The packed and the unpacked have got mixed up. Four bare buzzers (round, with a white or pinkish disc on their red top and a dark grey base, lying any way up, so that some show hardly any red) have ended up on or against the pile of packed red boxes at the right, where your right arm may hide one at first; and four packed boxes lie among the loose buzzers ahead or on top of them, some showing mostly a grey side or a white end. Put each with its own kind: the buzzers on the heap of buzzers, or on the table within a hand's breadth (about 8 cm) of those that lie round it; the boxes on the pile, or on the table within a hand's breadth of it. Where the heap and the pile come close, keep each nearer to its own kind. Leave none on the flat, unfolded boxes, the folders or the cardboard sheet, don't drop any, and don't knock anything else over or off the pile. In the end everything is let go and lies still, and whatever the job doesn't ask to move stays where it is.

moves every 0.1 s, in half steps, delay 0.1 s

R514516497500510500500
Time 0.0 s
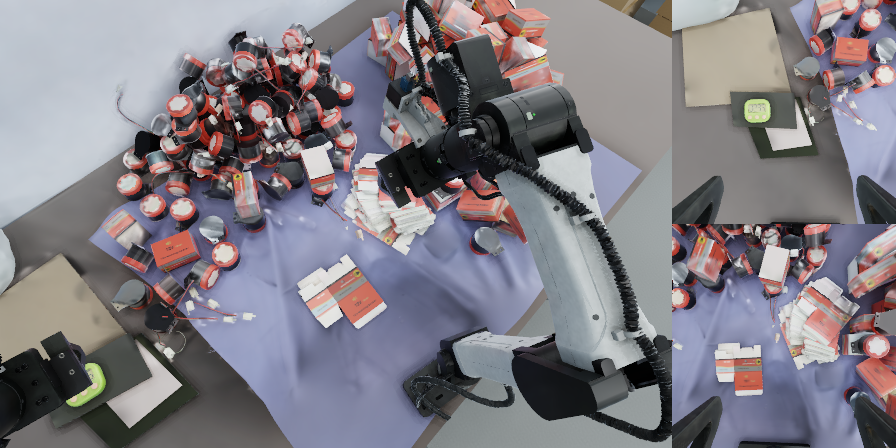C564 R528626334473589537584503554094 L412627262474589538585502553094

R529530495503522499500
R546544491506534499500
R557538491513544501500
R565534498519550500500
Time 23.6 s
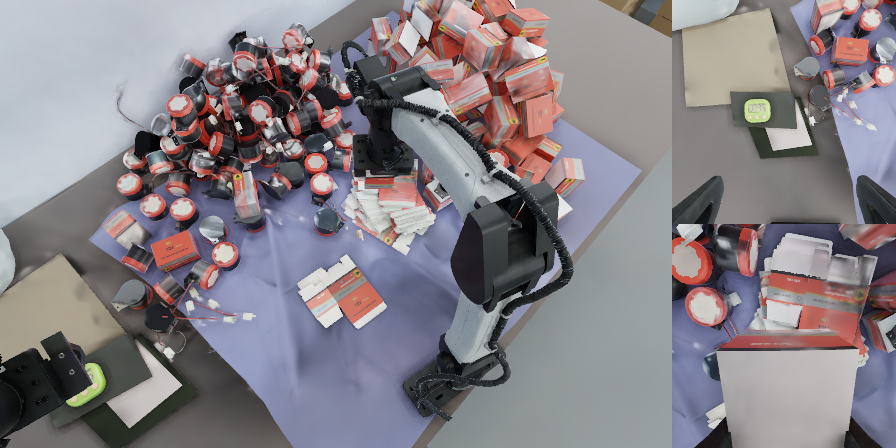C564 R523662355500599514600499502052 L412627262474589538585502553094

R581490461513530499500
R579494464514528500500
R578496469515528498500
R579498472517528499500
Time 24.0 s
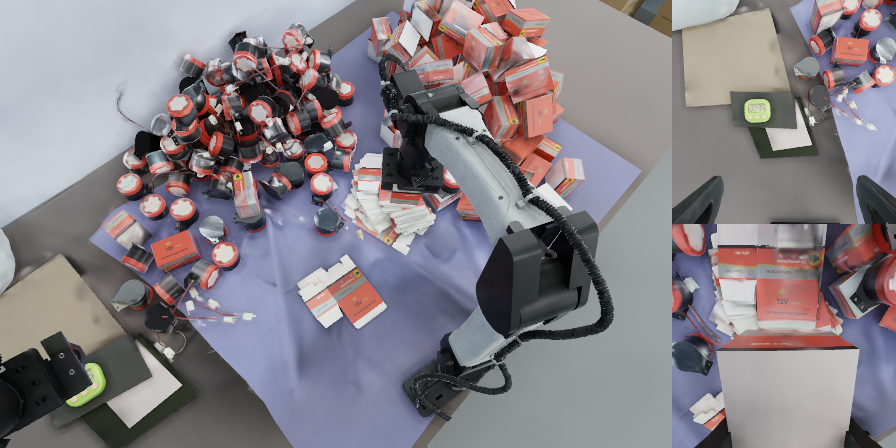C564 R535663347503599512599499489052 L412627262474589538585502553094

R577500471515528498500
R577502471517528496500
R576502472517526496500
R575512471517528496500
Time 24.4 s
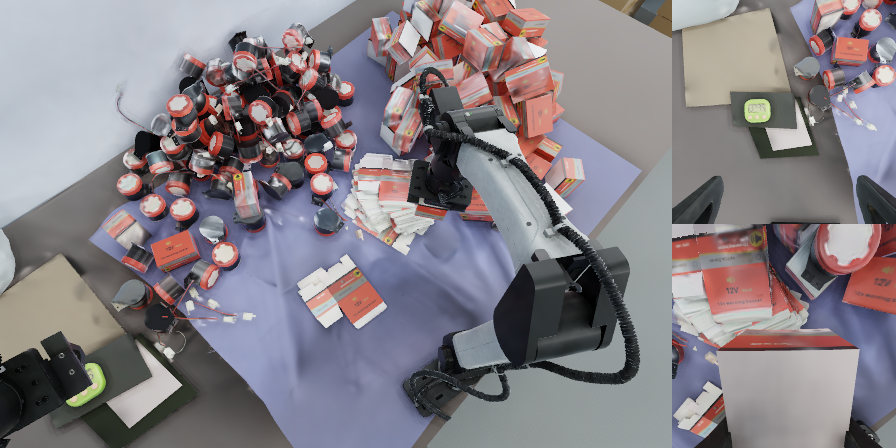C564 R547665340504599512597499476052 L412627262474589538585502553094

R574520473515528495500
R563536478515520495500
R553550486515512495500
R535562496515504495500
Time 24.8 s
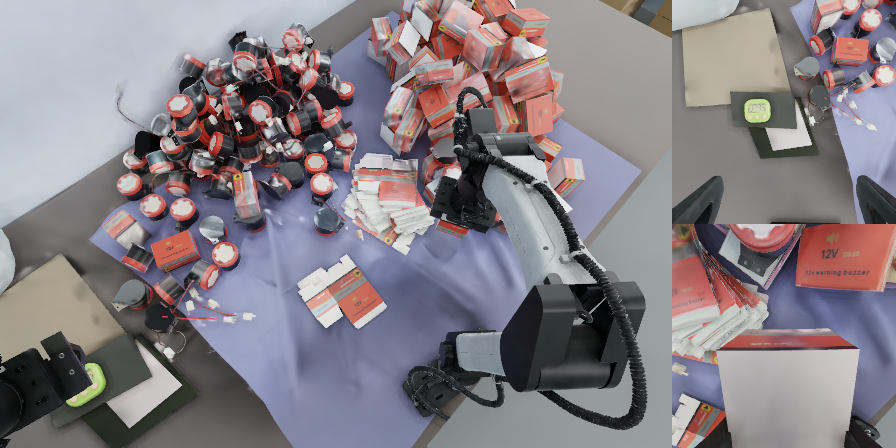C564 R558670334506599511593499463052 L412627262474589538585502553094

R524568508518498494500
R513566517519496496500
R510560522519498496500
R508536524519500496500
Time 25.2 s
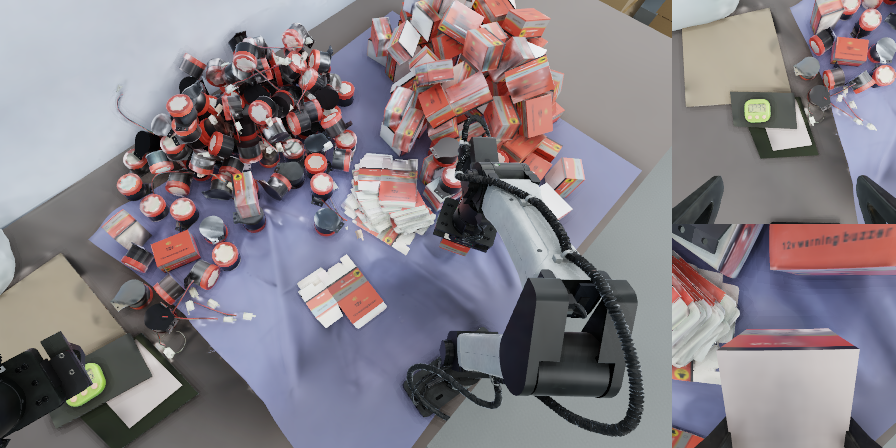C564 R561682330506599510592498462052 L412627262474589538585502553094

R507532526519500496500
R508536521515500495500
R508532514512500496500
R507530511509500496500
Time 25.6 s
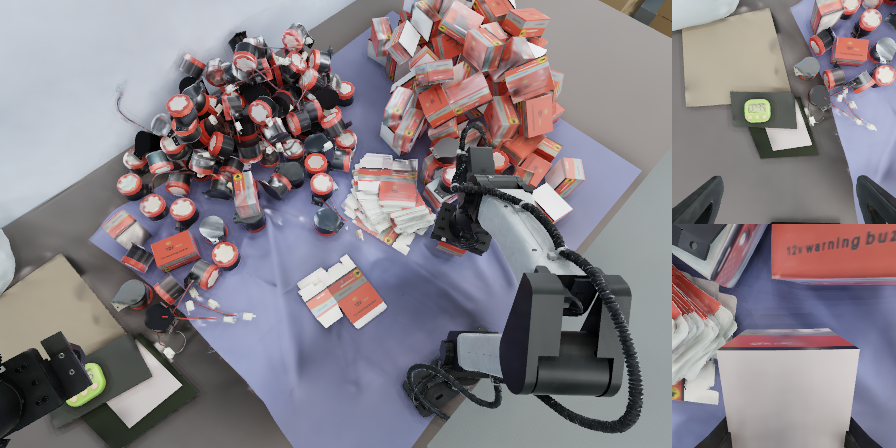C564 R561688332507599514593499462052 L412627262474589538585502553094

R507526511509500496500
R507528511509500496500
R507526507508500495500
R506524506508500495500
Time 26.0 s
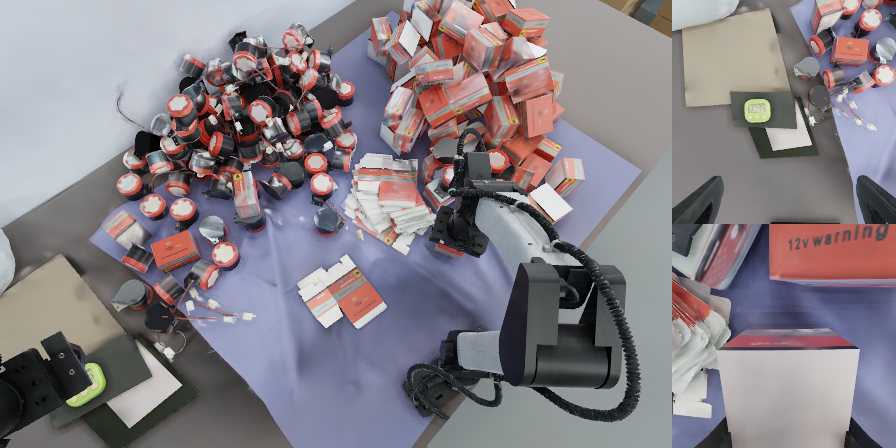C564 R561691332507599515593499462052 L412627262474589538585502553094

R506522509509500496500
R506524506508500495500
R506522506507502497500
R506516506507502497500
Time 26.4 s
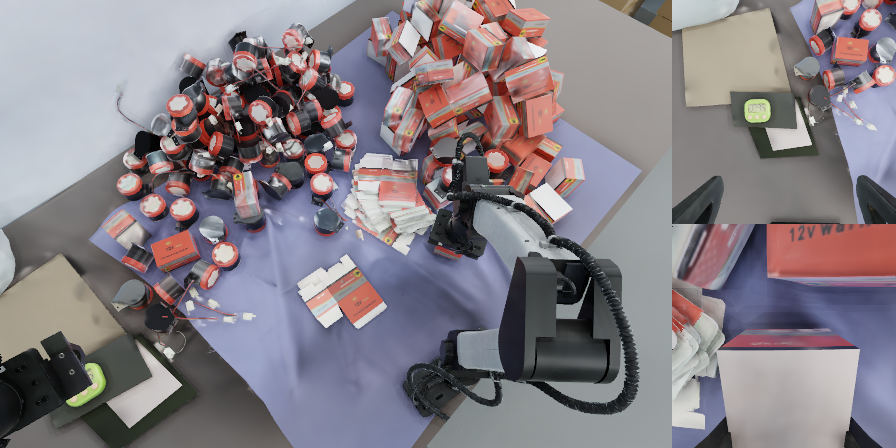C564 R561694333507599515593500463052 L412627262474589538585502553094

R506510506508502495500
R507508504507502497500
R506508501507502497500
R506504501507502497500
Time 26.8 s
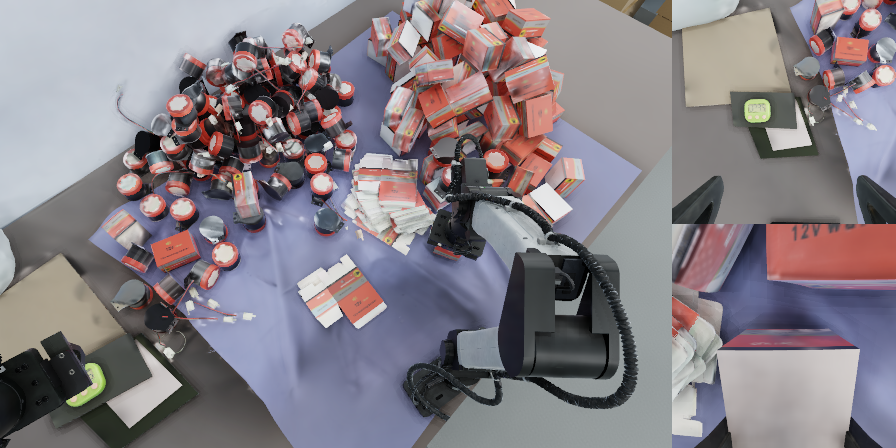C564 R561696333507599516593500463052 L412627262474589538585502553094

R505498503507500497500
R504496505505500496500
R505494503
R505494503
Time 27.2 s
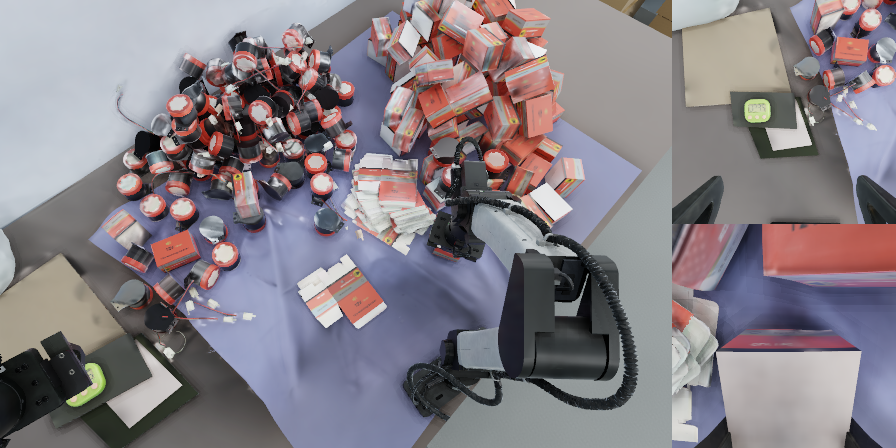C564 R561696333507598517593500462052 L412627262474589538585502553094

R503496502
R502496501
R500496500
hold
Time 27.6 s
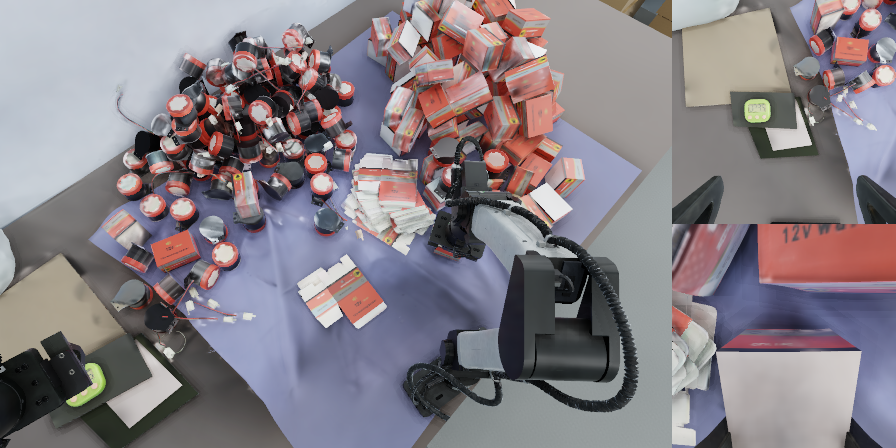C564 R562696333508598518593499462052 L412627262474589538585502553094

hold
hold
hold
R498500499499500502514
R498500499499500502512
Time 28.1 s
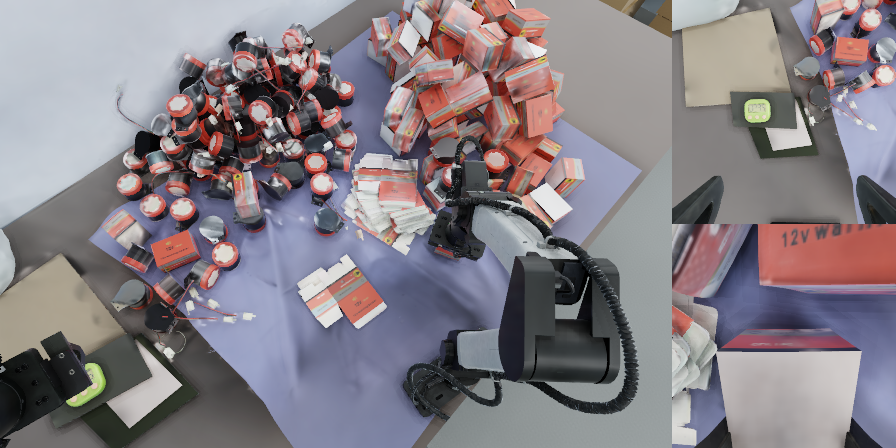C564 R562696333509598518593499462054 L412627262474589538585502553094

R498500499499500502508
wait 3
R498476496
R497452493
R496424495
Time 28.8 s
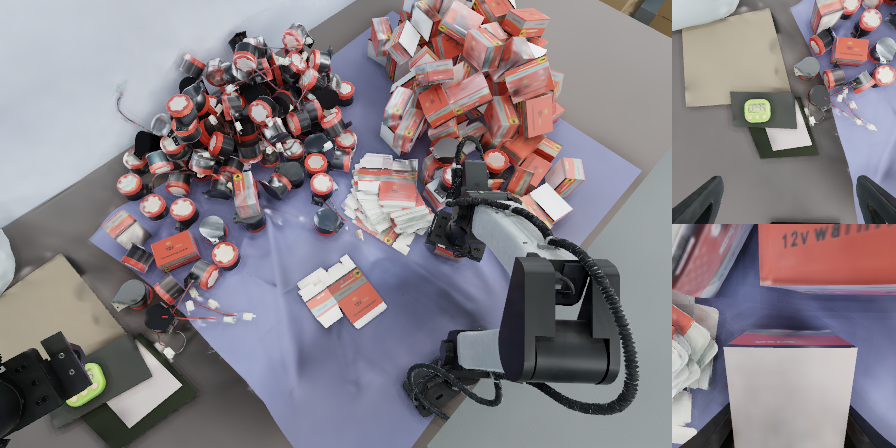C564 R562695333509598519593499462064 L412627262474589538585502553094

R494408494
R493410496496488500505
R494416499491476499505
R494422506491464499509
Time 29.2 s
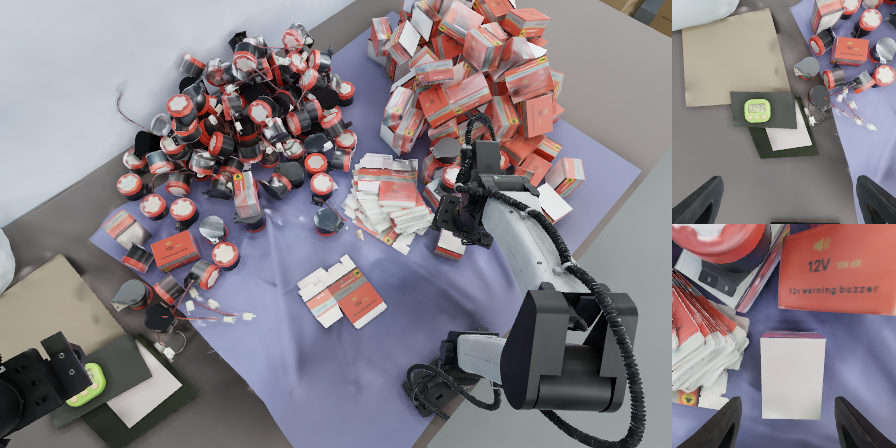C564 R562680336509597524593501464067 L412627262474589538585502553094

R493424515492454497507
R492428521491448499511
R491434525491444499507
R492446532488442500510
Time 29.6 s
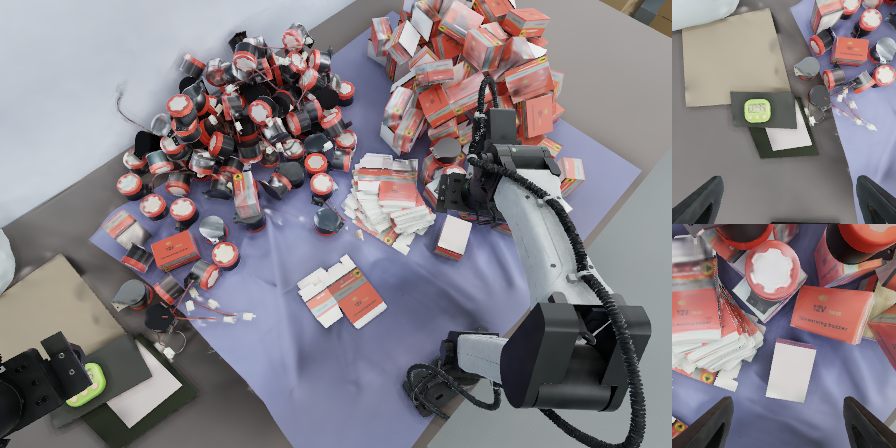C564 R563664342508595529599496486081 L412627262474589538585502553094

R488454535488438500507
R486464548490440501500
R487470558491440504500
R487486570492442505500
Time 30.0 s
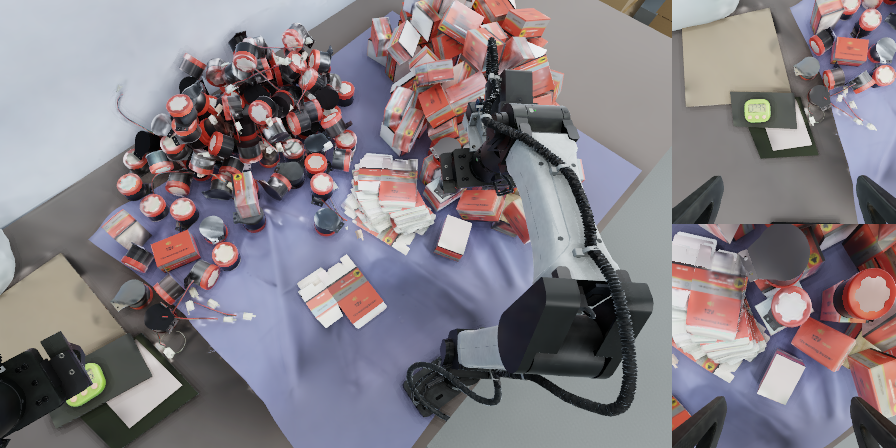C564 R563655350504595530599493510088 L412627262474589538585502553094

R486498571492442505500
R484510549492456505500
R483518542494460506500
R484520537496464507500
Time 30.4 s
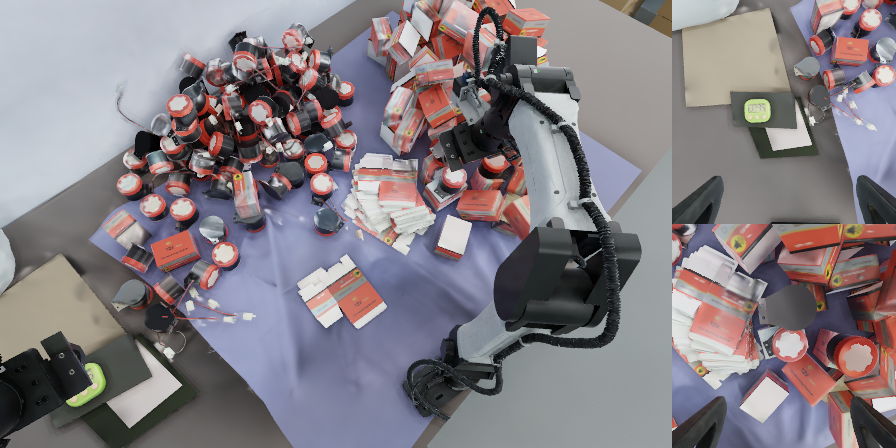C564 R562653361498595530594492533088 L412627262474589538585502553094

R485522543496466507500
R486522541497470508500
R488524535497474508500
R488522530497478508500
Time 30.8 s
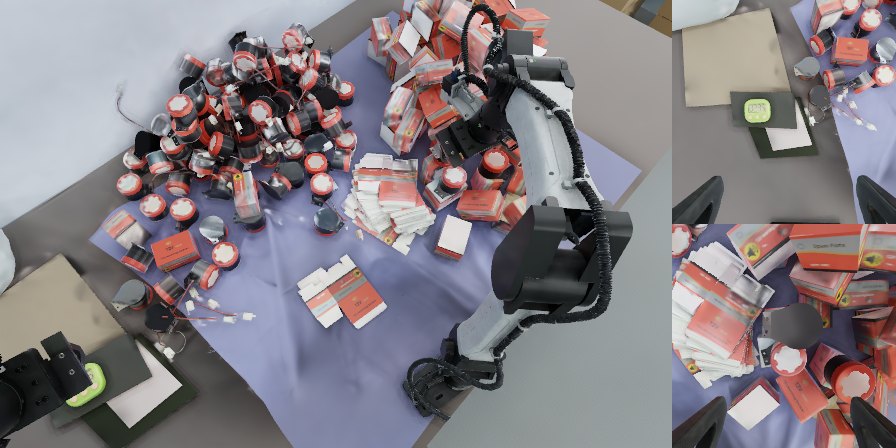C564 R562655366495596528588492546088 L412627262474589538585502553094

R489520529499482509500
R489520529499484509500
R489522529499484509500
R490520531499484509500
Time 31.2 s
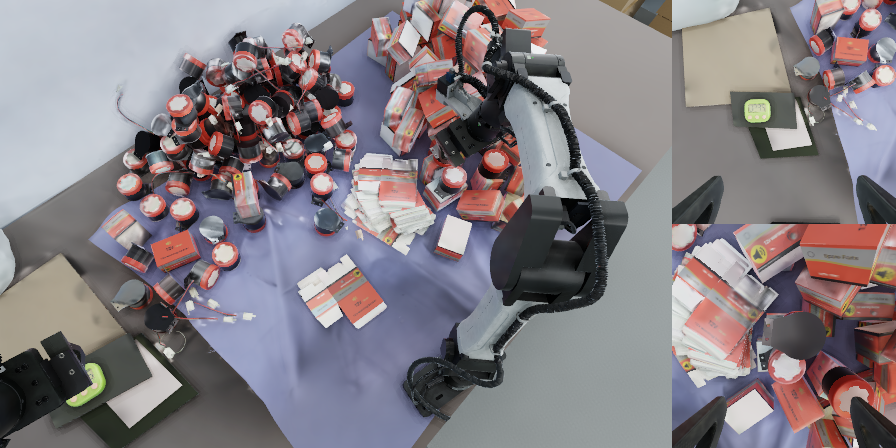C564 R561657368492596526584492553088 L412627262474589538585502553094

R489520529501486510500
R490516524501490510500
R490514520502494508500
R490512520502496508500
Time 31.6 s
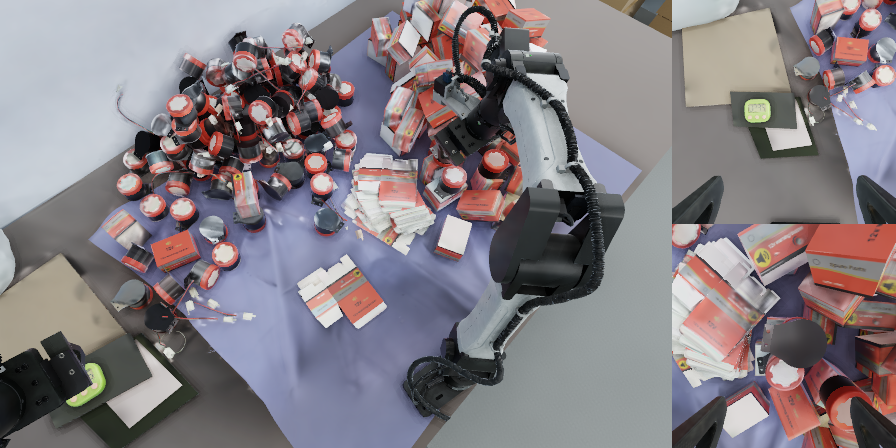C564 R561658369491596526582493557088 L412627262474589538585502553094

R492512521502496508500
R492512521502496508500
R492512521502496508500
R493510519500498507500
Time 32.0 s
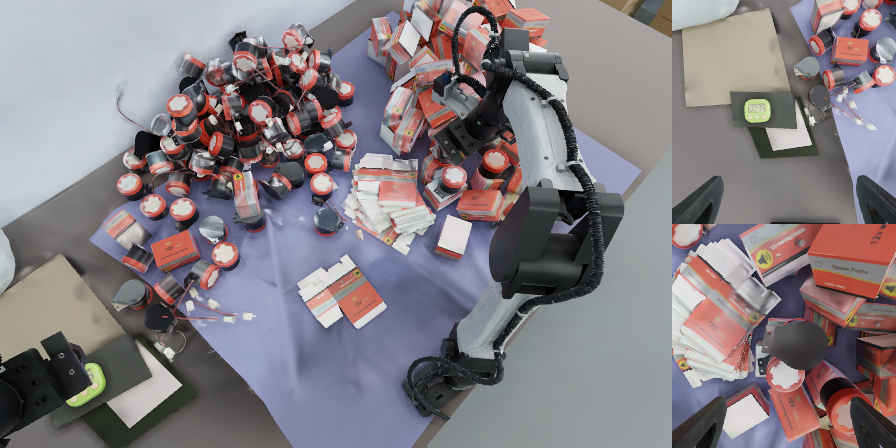C564 R561659370490596525581494558088 L412627262474589538585502553094

R496504514
R497498508
R499498502
hold
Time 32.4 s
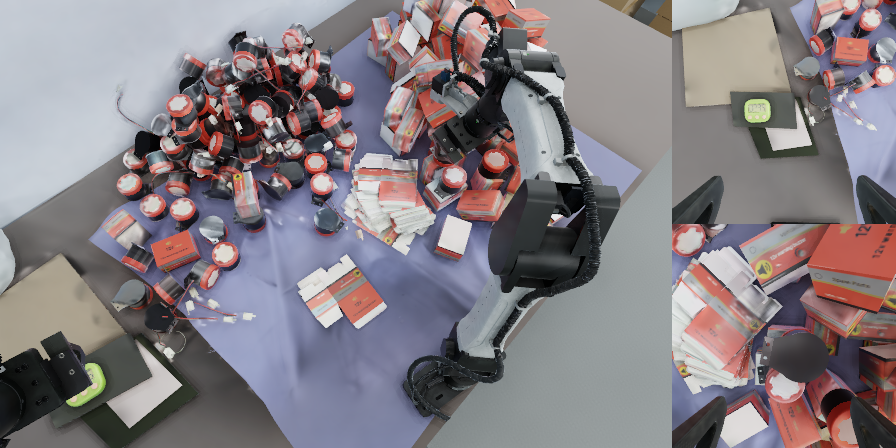C564 R560660372487596526581496558088 L412627262474589538585502553094

hold
hold
R502518508499508502500
R506534518497516505500
R505554522496520507500
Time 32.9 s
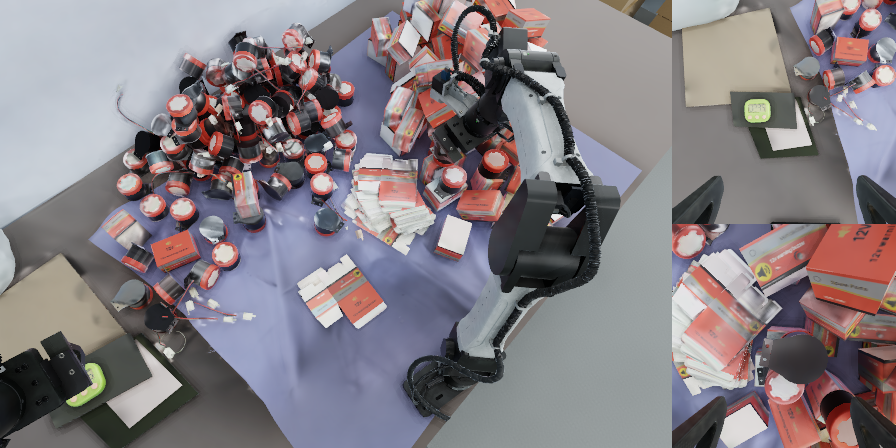C564 R560660373487595527581495558088 L412627262474589538585502553094

R502572523492522509500
R497578517493518507500
R492578514494514506500
R491566511495510504500
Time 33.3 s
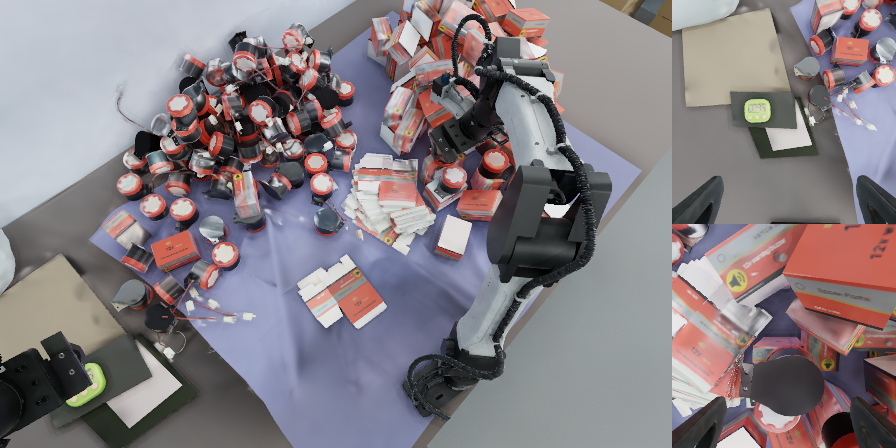C564 R561668377486595526585498553088 L412627262474589538585502553094

R489554510498508503500
R490538505498506503500
R492528497496506502500
R492522495496506502495
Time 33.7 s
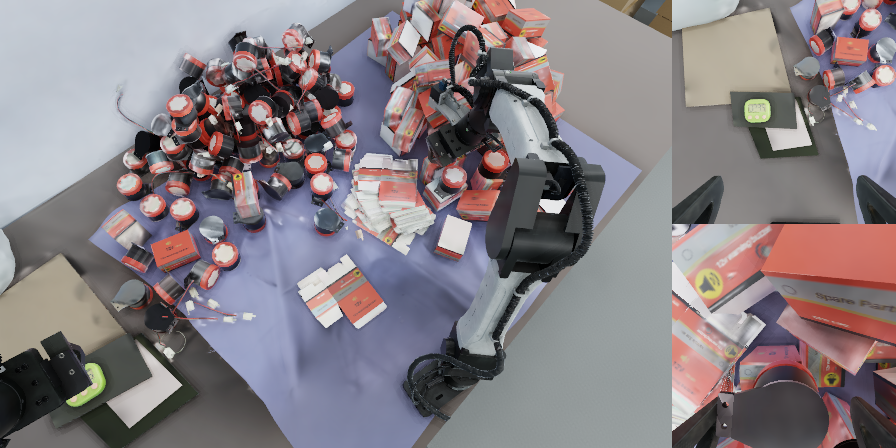C564 R561674379486595527586498551088 L412627262474589538585502553094

R492522490493506503495
R493522489493504503490
R491522487492504502490
R493520489493504500490
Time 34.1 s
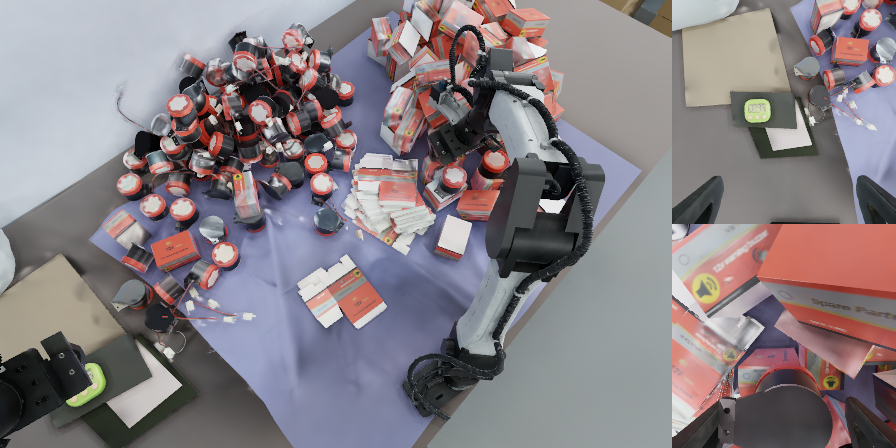C564 R561674379486595528586498550078 L412627262474589538585502553094

R494514494496502500490
R496508495497502501490
R498502499498500499490
R500500500500500500490
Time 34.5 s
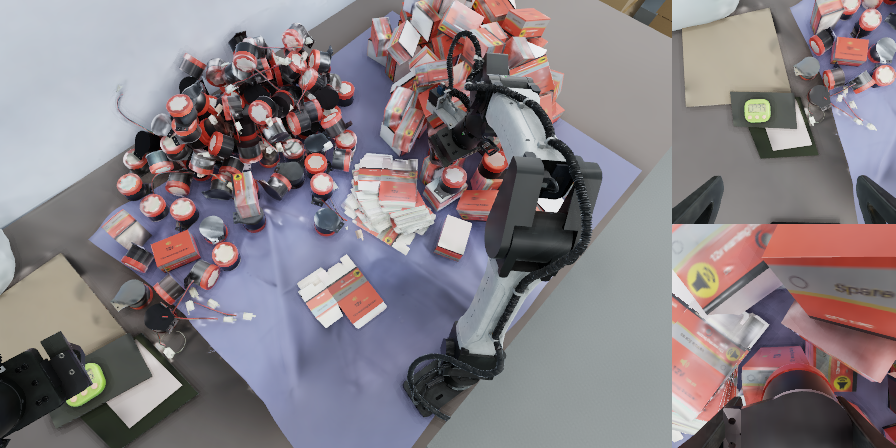C564 R560676378485596526587500549064 L412627262474589538585502553094

R500500500500500500490
R500500500500500500495
R500500500500500500495
R500486500500500500495
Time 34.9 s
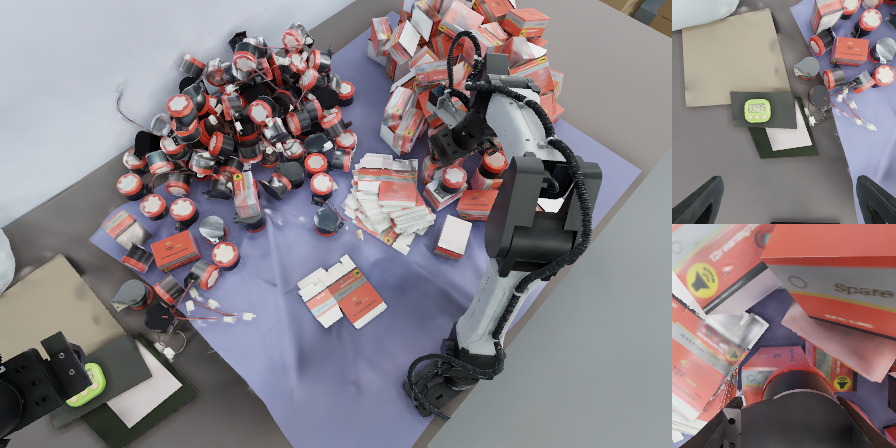C564 R560676378485596526587501549064 L412627262474589538585502553094

R500474500500500500505
R500450500
R500426500
R500414496
R502418485
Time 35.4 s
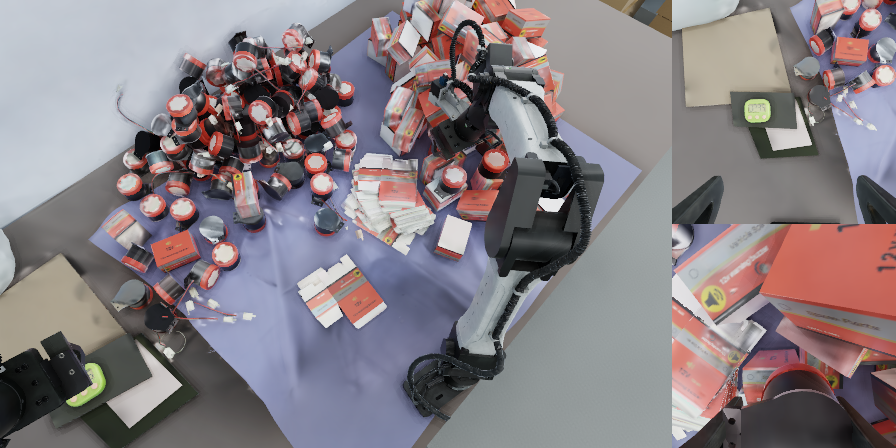C564 R560670380485595529587499549064 L412627262474589538585502553094

R500448477491500499500
R500472474491500499500
R500490477490500501500
R500492481493500500500
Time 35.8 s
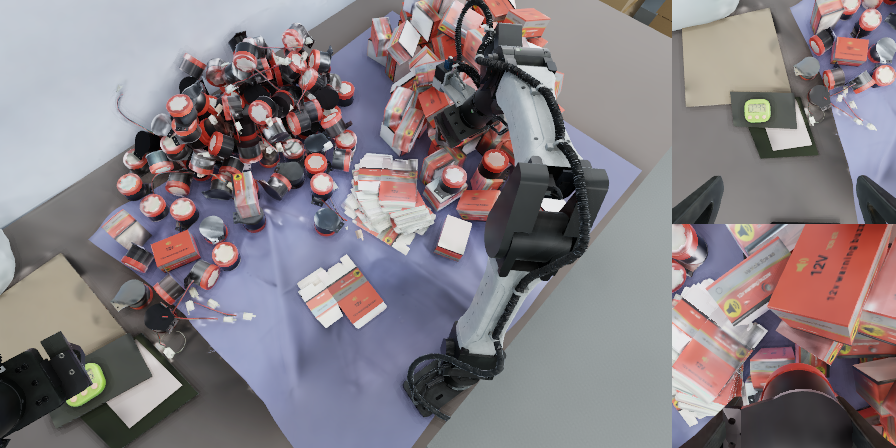C564 R560663380486595529587498549064 L412627262474589538585502553094

R501490484
R501490487
R502488489
R501488494
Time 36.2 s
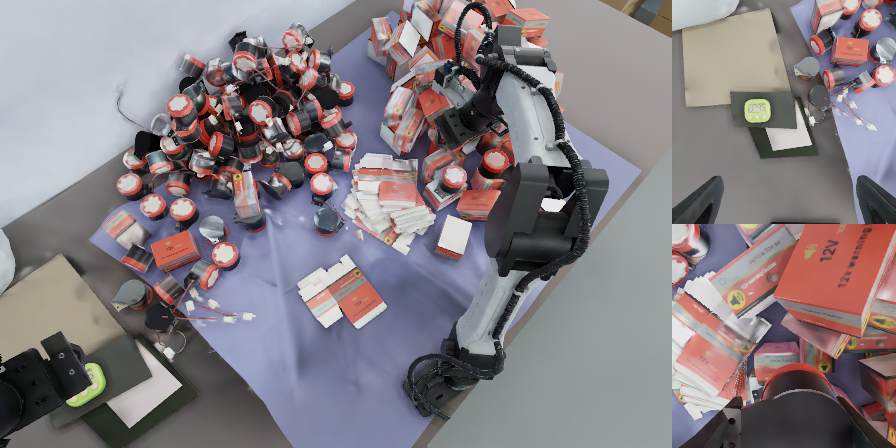C564 R560663379485595526587500549064 L412627262474589538585502553094

R503488499
R502492501
R502492501
R502496501
